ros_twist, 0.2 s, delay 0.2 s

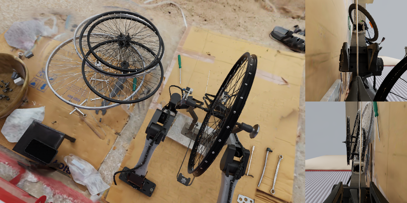R 608 69 101, 29 96 0, 0 0 -100, 42. L 554 74 97, 50 -86 -1, 2 0 100, 1. Camera 52 143 1040, 36 19 -91, 47 -88 0

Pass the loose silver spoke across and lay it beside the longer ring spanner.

right_twist: {linear: {x: -0.003, y: -0.001, z: -0.003}, angular: {x: -0.03, y: 0.01, z: -0.01}}
right_gripper: {position: 0.043}
left_twist: {linear: {x: 0.000, y: 0.000, z: 0.000}, angular: {x: 0.00, y: 0.00, z: 0.00}}
left_gripper: {position: 0.000}
